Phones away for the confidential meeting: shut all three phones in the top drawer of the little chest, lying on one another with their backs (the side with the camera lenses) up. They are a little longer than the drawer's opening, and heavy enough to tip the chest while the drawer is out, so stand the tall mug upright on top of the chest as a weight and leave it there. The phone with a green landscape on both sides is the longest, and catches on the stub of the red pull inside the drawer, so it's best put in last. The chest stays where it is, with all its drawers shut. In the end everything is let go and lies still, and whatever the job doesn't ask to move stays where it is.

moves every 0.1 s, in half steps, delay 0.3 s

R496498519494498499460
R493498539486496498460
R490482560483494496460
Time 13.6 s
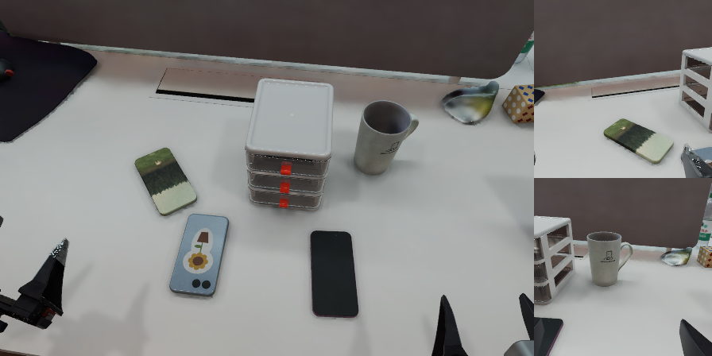C554 R561609283500500600600496500088 L427606303531497595595504469087

R487466570485494496480
R486466577485494494492
R488472576483494494500
R490476572483494494500
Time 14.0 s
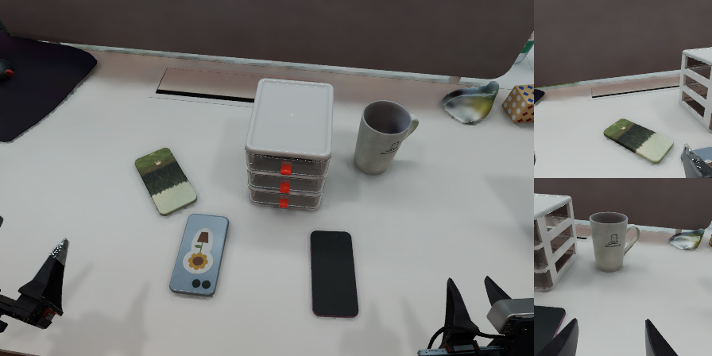C554 R560611291496515599600496504040 L427606303531497595595504469087

R487480570479494497500
R485484571477492495500
R485486569475492495500
R485488569475492495500
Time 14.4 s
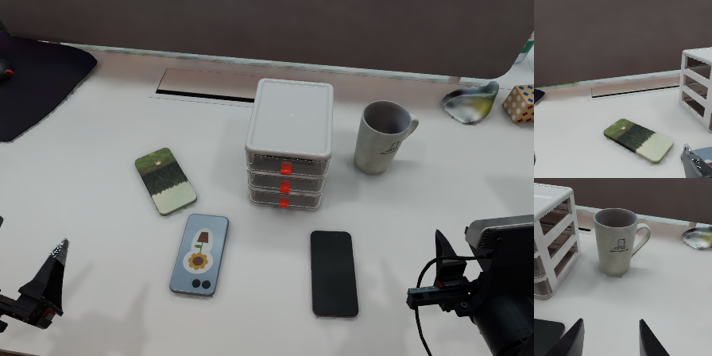C554 R557607306493528596599495509036 L427606303531497595595504469087

R485488569475492497500
R485490567475492497500
R483492567473490496500
R481494567471490496500
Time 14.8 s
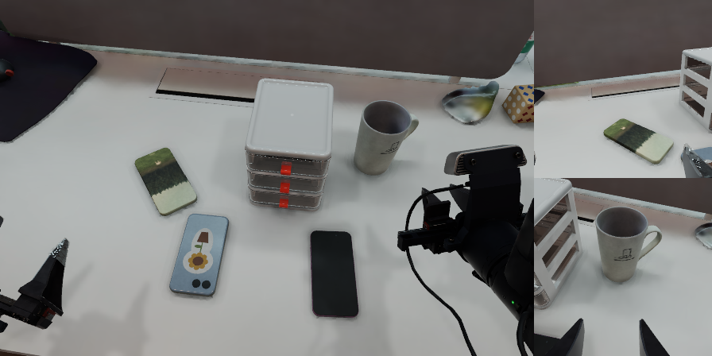C554 R555605320490543590599494514036 L427606303531497595595504469087

R482496559475490497500
R481500557473490498500
R482502561471490496500
R486502544477492497500
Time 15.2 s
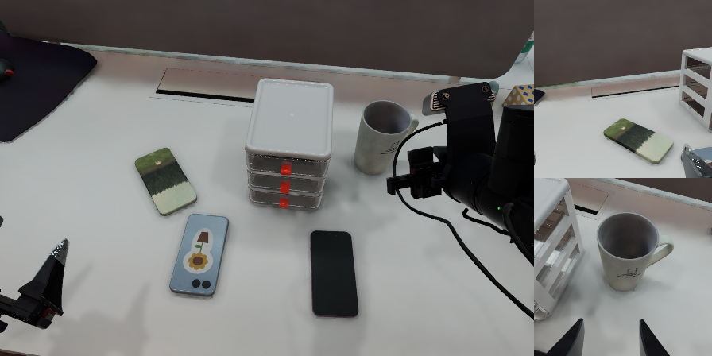C554 R553603334487557581598495519036 L427606303531497595595504469087

R486510534477492497500
R486508532480492499500
R486508532482492498500
R488506518484494500500
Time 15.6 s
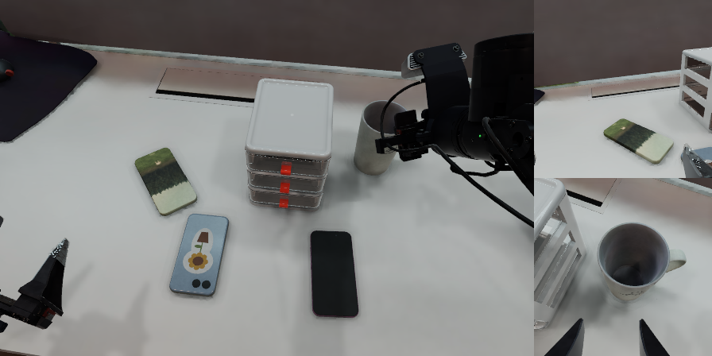C554 R551603345485569571597496524036 L427606303531497595595504469087

R490506513488494500500
R491506511490494499500
R491506511490494499500
R491506507490496499500
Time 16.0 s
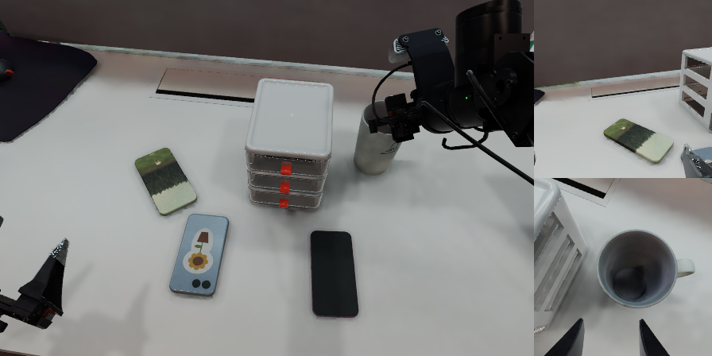C554 R549605352484576563596498527036 L427606303531497595595504469087

R491504507492496499500
R491504507492496499500
R493504509492496499500
R494502503494496501500
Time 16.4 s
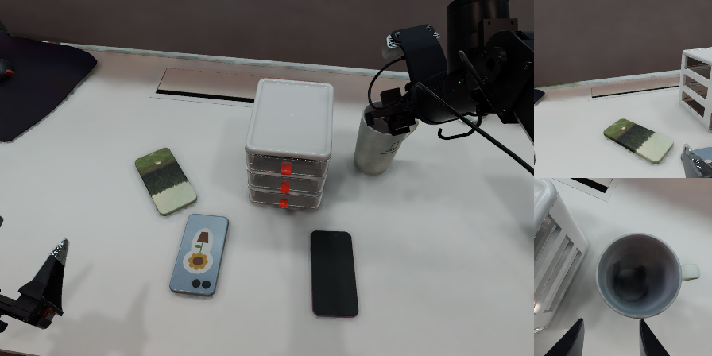C554 R549607354484580558596499529036 L427606303531497595595504469087

R496500497
R495496495
R496494499
R496494499
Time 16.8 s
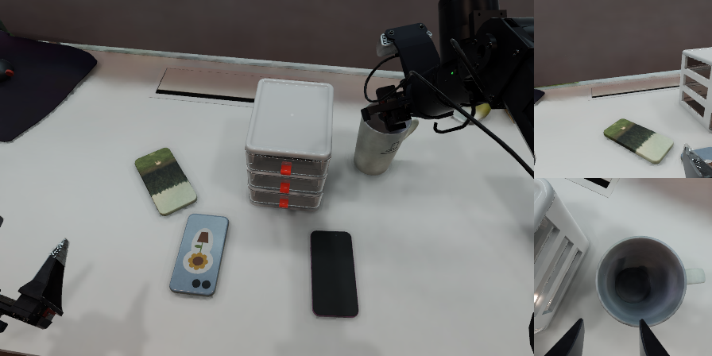C554 R548608356483582554595499530036 L427606303531497595595504469087

R496494499
R498496498
hold
hold
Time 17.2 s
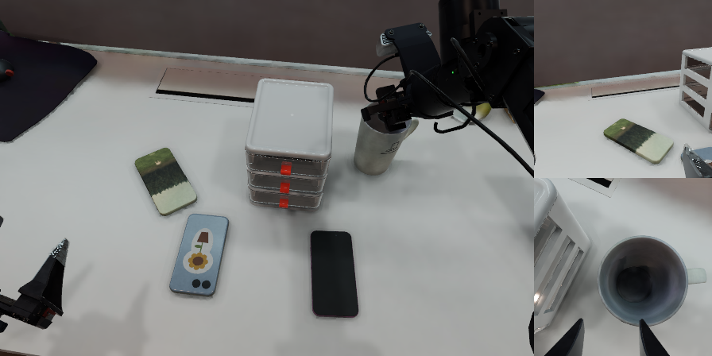C554 R548608356483582554595500531036 L427606303531497595595504469087

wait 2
R485524510
R473548522
R468562531
R478560533
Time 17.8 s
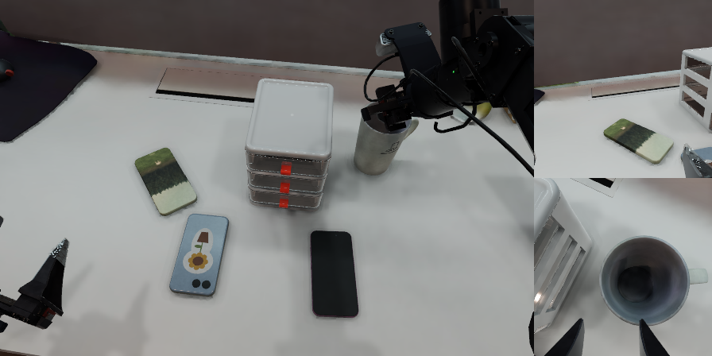C554 R547608356482582554595500531036 L427606303531497595595504469087

R491550536
R498536531
R497528525
R498514518
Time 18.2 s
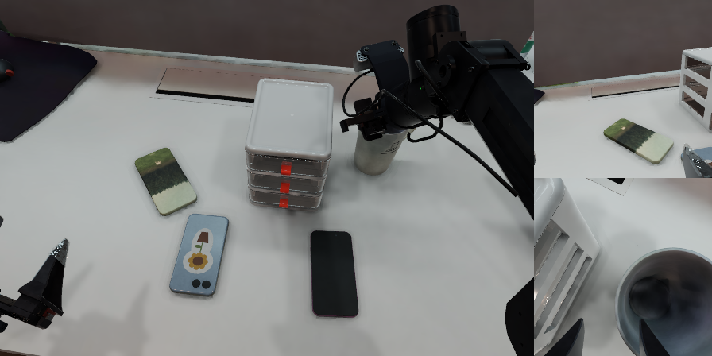C554 R542618360481583553594500533036 L427606303531497595595504469087

R498510514
R501506510502504498464
R501502508502504498464
R503500506502502500478
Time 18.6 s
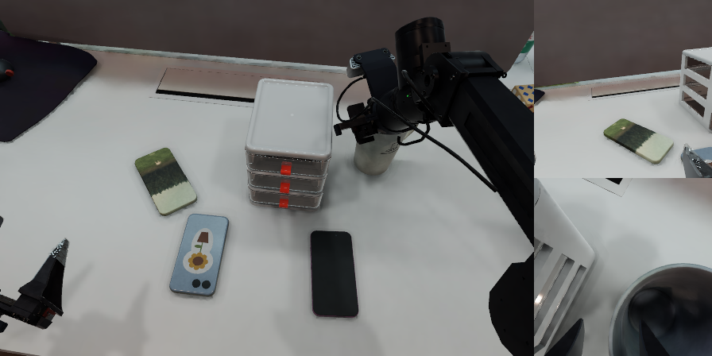C554 R541624364481583553595500533036 L427606303531497595595504469087

R498500502502502502492
R498500502502500502492
R499500504502500502492
R499498504
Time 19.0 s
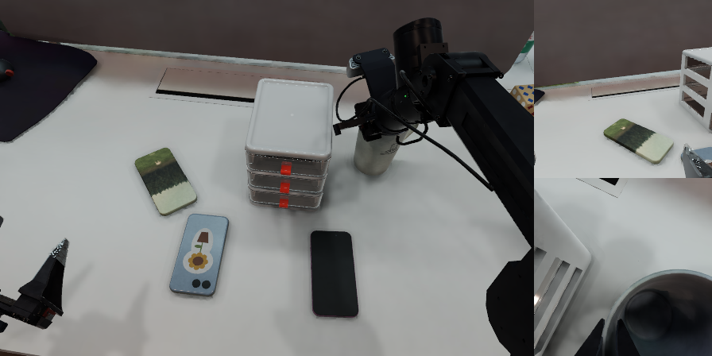C554 R541624364483583553595499532009 L427606303531497595595504469087

R498494502
R498494498500486500492
R499496492500470500492
R500496486500460502492
R500496486500456502492
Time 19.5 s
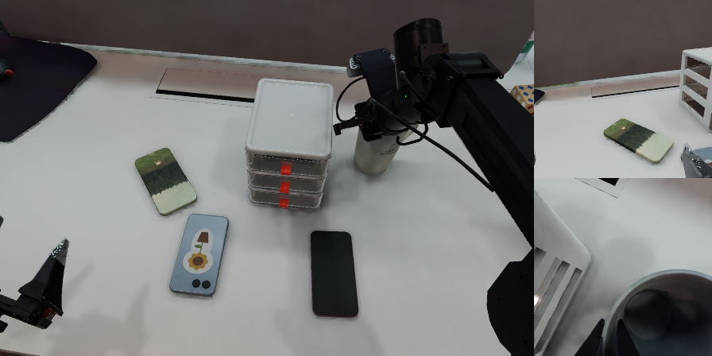C554 R541624364483583553595499532009 L427606303531497595595504469087

R502498486502454500492
R504500483502454498492
R504500483500454498492
R506500481500454500492
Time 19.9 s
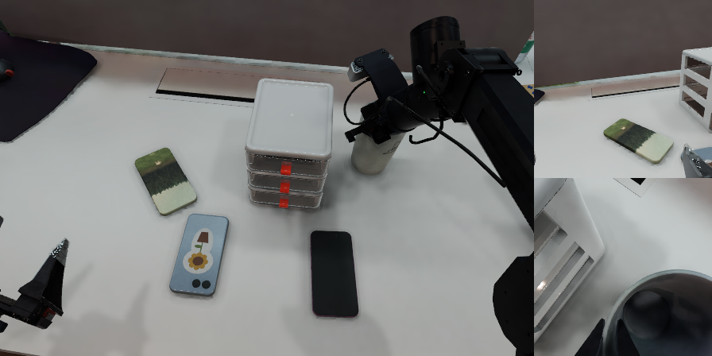C554 R542623362470582548586501552009 L427606303531497595595504469087

R502506484498470500492
R498512488498484500492
R497512492498494500527
R497510494498496500527
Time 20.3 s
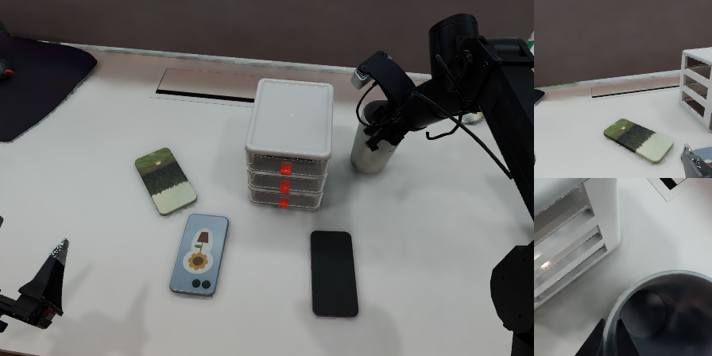C554 R543623361459582540570500571009 L427606303531497595595504469087

R499508494496498501521
R501502496
R501502494
R501502492
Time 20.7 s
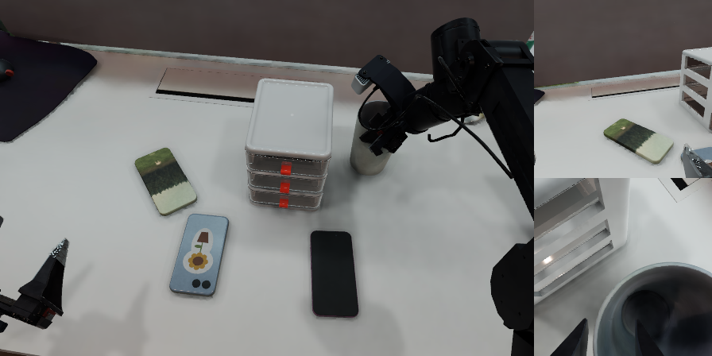C554 R542624360457582539567500574032 L427606303531497595595504469087

R501502494
R509486489
R516470484
R529442474
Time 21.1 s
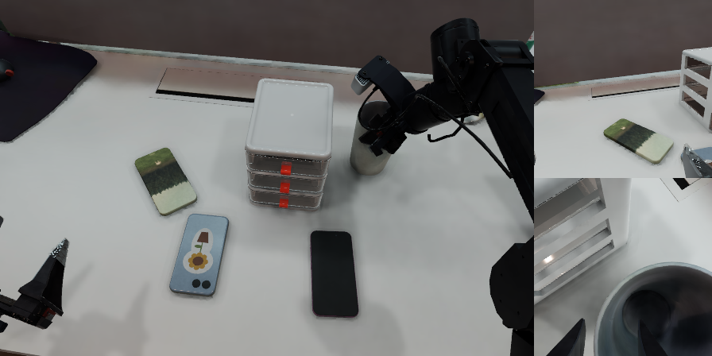C554 R542624360457582538567501574034 L427606303531497595595504469087

R538416467
R532430471513510504500
R524458481519520509500
R519478493528526512540
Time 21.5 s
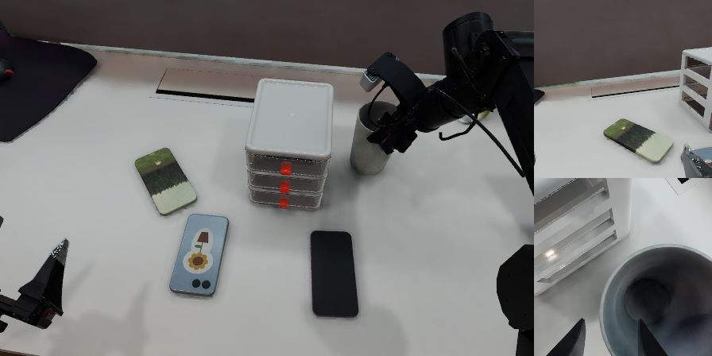C554 R546619357457582537567502574034 L427606303531497595595504469087

R518484498534530514540
R517494492536532515540
R518500487536534515521
R518510483536534515509
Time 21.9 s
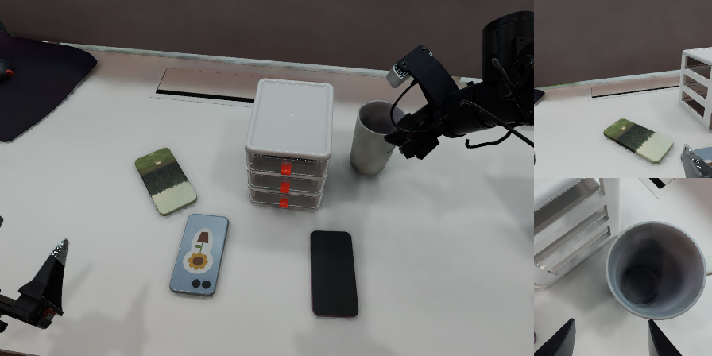C554 R550613351458576549575498567057 L427606303531497595595504469087

R518516483536536513500
R516520484536536513500
R514520486536534513500
R510504497528524510500
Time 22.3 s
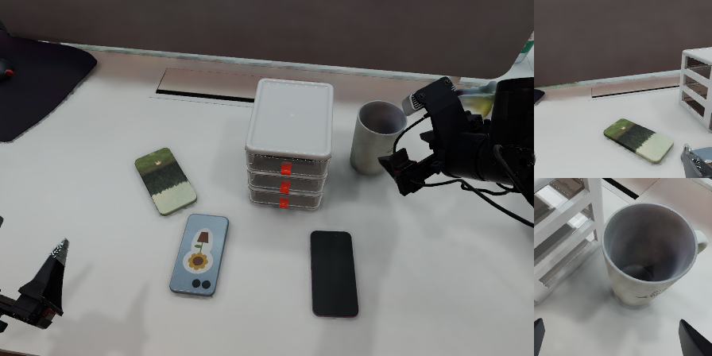C554 R553618345463562569586495551087 L427606303531497595595504469087

R508500501525522509500
R506502499523522509500
R505510495521522509500
R506502501517518506500
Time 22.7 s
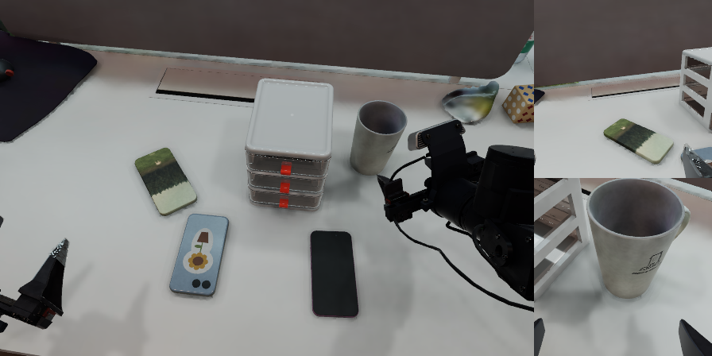C554 R554624341472547583594495535087 L427606303531497595595504469087

R507502505517518506500
R507504505515516506500
R506508503515516506500
R504504503515516506500
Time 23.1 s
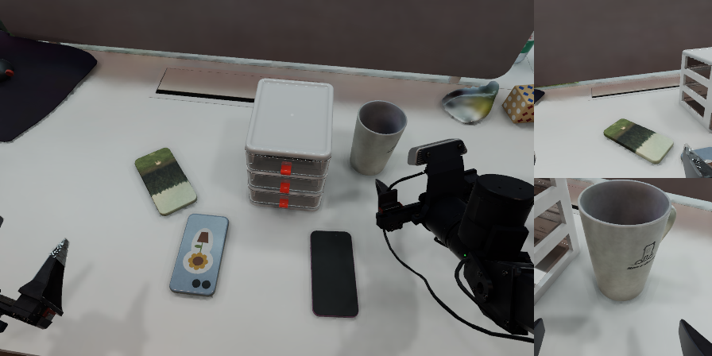C554 R554626339478538590597496525087 L427606303531497595595504469087

R504504503515518506500
R504498503513514506500
R508494503508510503500
R506490503506506501500
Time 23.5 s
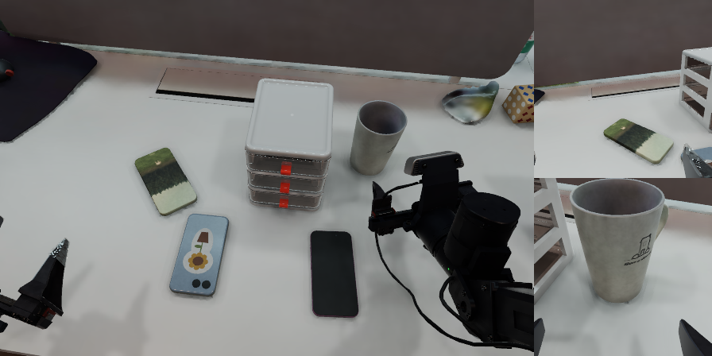C554 R554629339484531594598498518087 L427606303531497595595504469087

R506494503504506501500
R506496501
R506496501
R504496501
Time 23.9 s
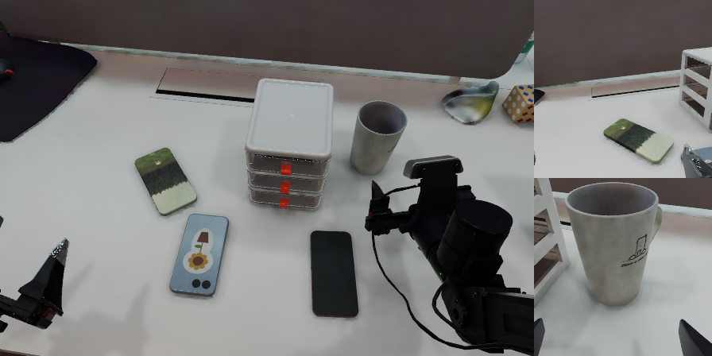C554 R554629339486528595599499515087 L427606303531497595595504469087

hold
hold
hold
hold
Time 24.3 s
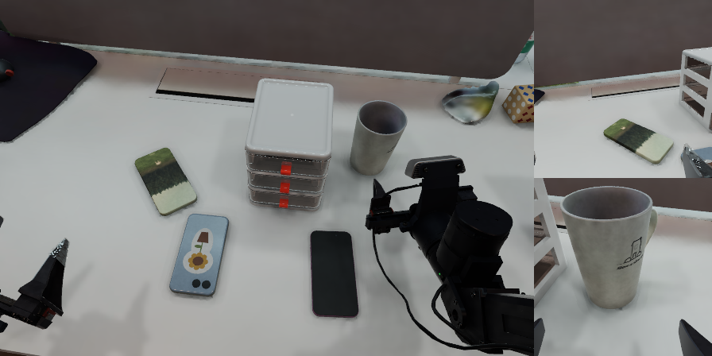C554 R555629340488526596599500513087 L427606303531497595595504469087

R490510528
R481520555
R477522568
R483518571
R489516570
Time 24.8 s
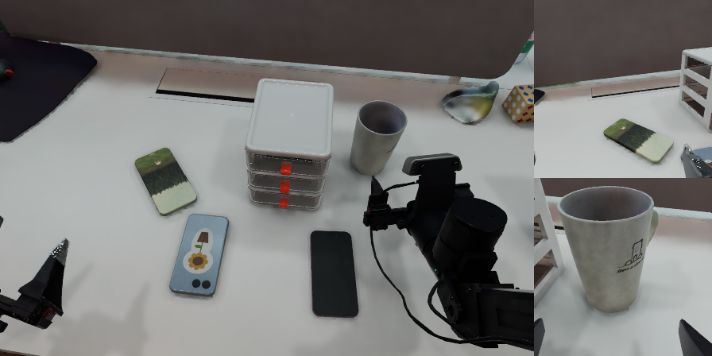C554 R554630343488526596599500512087 L427606303531497595595504469087

R492520564
R497514535
R496512529
R496510533
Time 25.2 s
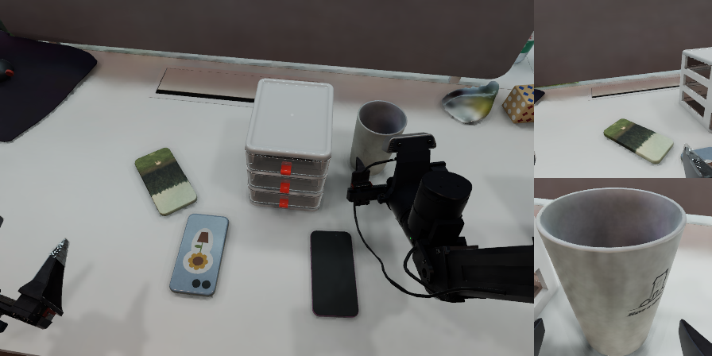C554 R551634356488525596599500512087 L427606303531497595595504469087

R496510531
R497510525
R497506521
R498506514
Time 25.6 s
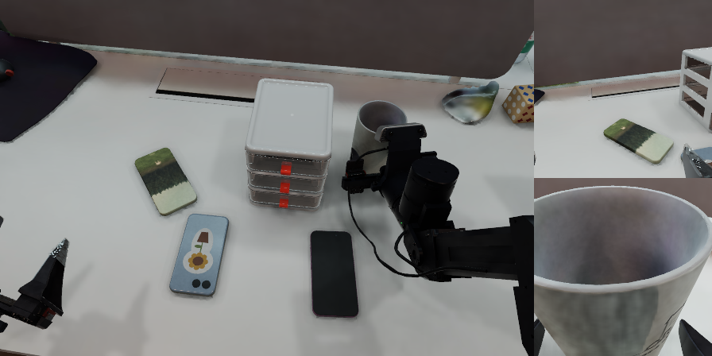C554 R550636363488526596599500512087 L427606303531497595595504469087

R499504510
R499504510
R499504506498500498473
R500502502498500498473
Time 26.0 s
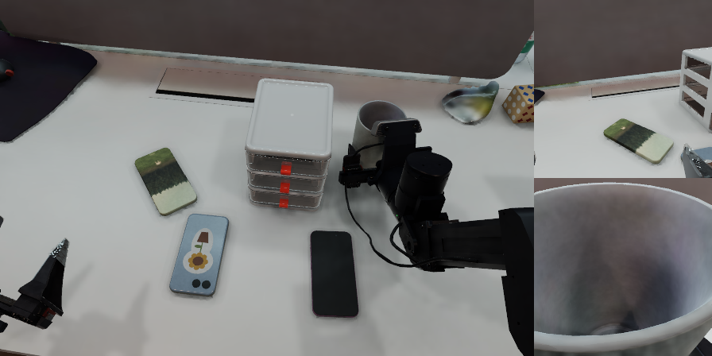C554 R549637366488526596599500512087 L427606303531497595595504469087

R500500502498498500483
R500502502498498500483
R500502500498498500483
R500490500
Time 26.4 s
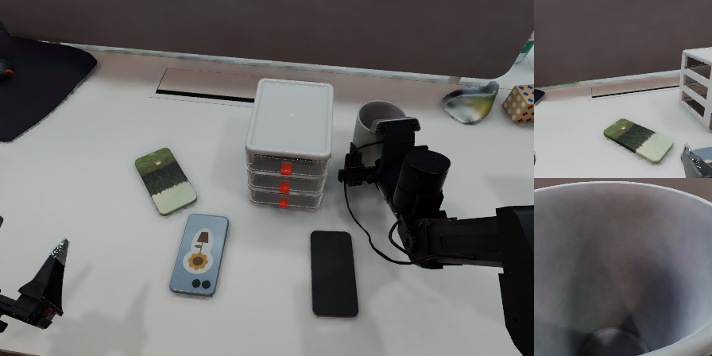C554 R549638367488526596599500512078 L427606303531497595595504469087

R498480500
R498484500
R500484500
R500484502
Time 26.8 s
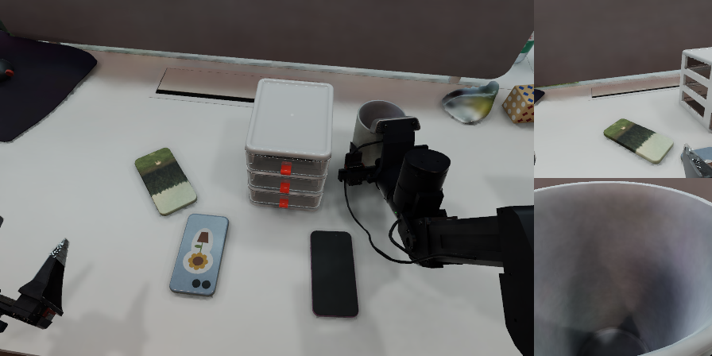C554 R549638367488527596599500512078 L427606303531497595595504469087

R500486502
R500484502
R500484502
R498486502
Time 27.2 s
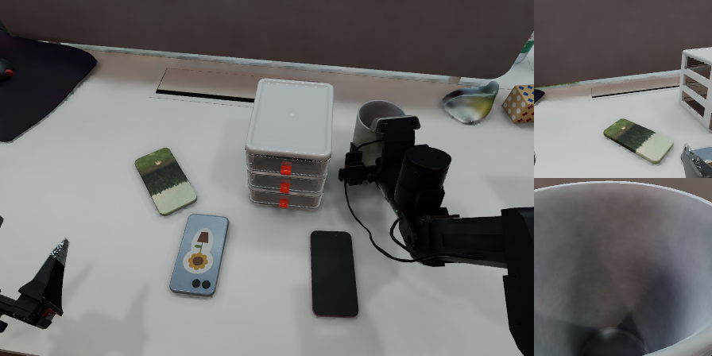C554 R549638367488529595599500512078 L427606303531497595595504469087

R501486504
R501486504
R500488502
R500488502
R501488504
R501490504
R498492502
R498492502
R500492502
R500494502
hold
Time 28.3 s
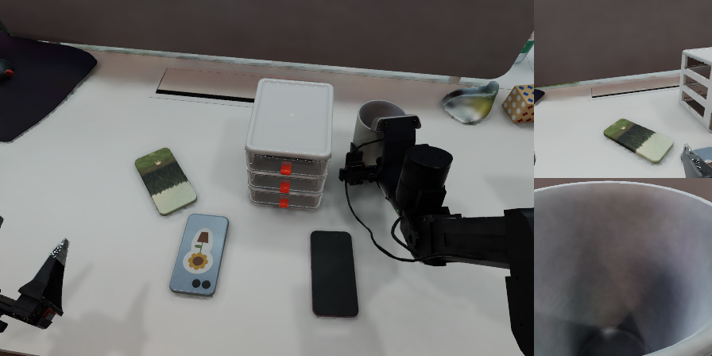C554 R549637367488529595599500513078 L427606303531497595595504469087

hold
hold
R500474500
R500448500502502498490
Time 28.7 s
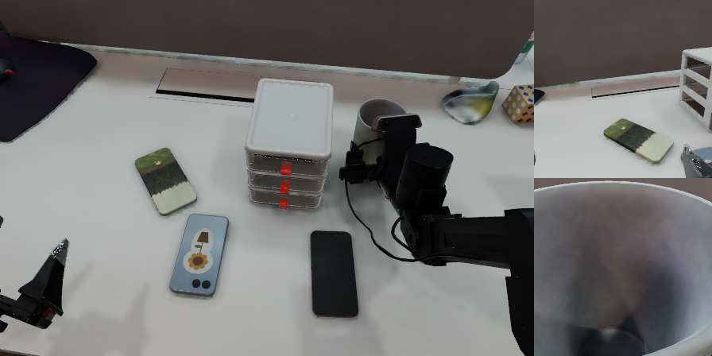C554 R549636367488528595599500513078 L427606303531497595595504469087

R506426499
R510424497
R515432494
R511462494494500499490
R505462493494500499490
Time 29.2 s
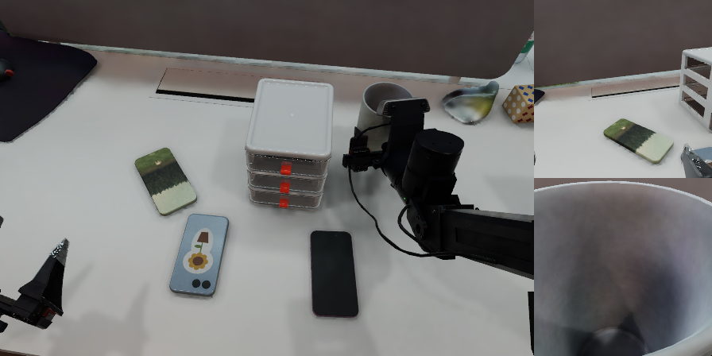C554 R549625367488525596599500513078 L427606303531497595595504469087

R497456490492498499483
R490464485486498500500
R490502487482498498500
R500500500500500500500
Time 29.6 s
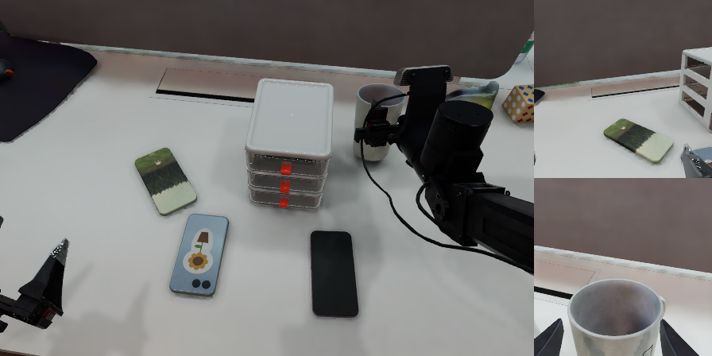C554 R552608367489520597599499511061 L427606303531497595595504469087

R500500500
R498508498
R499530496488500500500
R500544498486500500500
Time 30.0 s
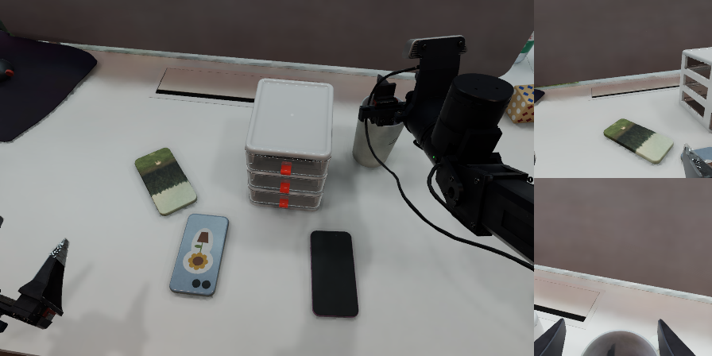C554 R551596367488515598599499512059 L427606303531497595595504469087

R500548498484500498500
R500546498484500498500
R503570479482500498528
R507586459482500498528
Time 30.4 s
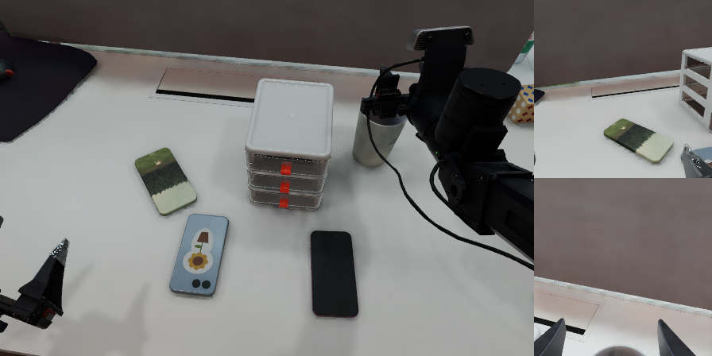C554 R551593367488511599599498512059 L427606303531497595595504469087

R509584448486500500518
R506542467
R506536467496500501500
R508546455494498499500
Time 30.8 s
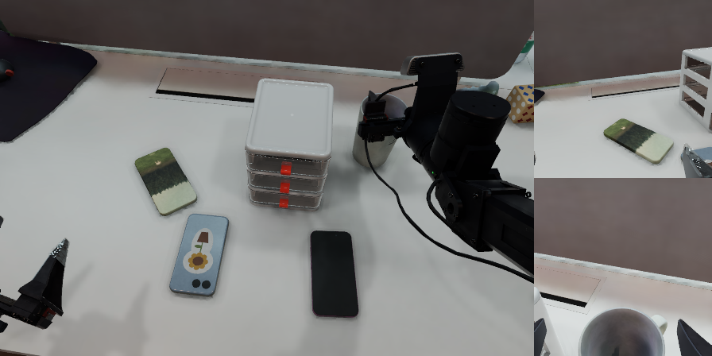C554 R551604362488520597599499512086 L427606303531497595595504469087

R509562444490498499500
R507544465492500499500
R505544465494500499500
R506552457494500499500
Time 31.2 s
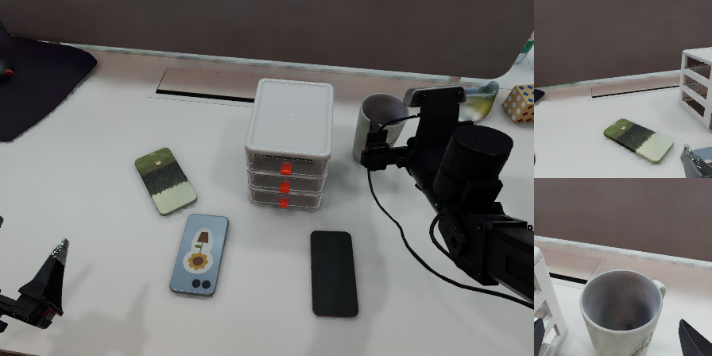C554 R552611354488522597599499512087 L427606303531497595595504469087

R507562451490498499500
R505546465492498499500
R504538481
R503542490494500499500
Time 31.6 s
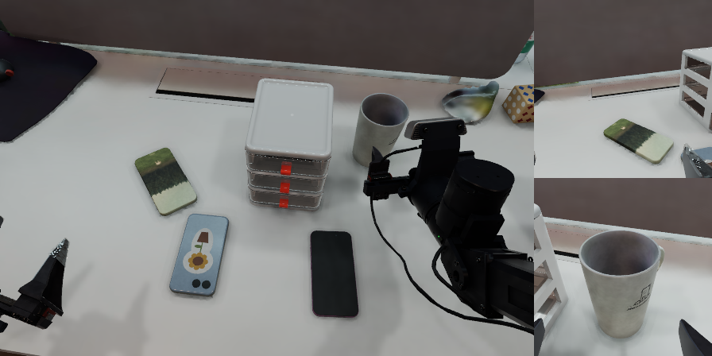C554 R553619347488526596599500512087 L427606303531497595595504469087

R501548490492500499500
R501546490490500499500
R501538492492500499500
R501534494492500499500
